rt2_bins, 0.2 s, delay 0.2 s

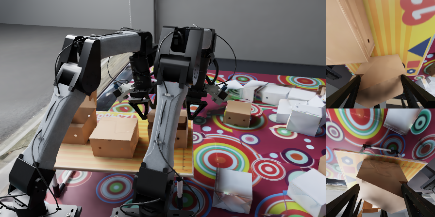R 368 -234 108, -11 17 -98, -98 -19 7, 88. L 376 -99 98, -14 -17 -98, 96 -25 -9, 87. Camera -430 -195 579, 86 5 -50, 6 -100 0

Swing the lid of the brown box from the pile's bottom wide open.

0 128 124 130 129 128 136 12 129 132 129 127 128 120 12
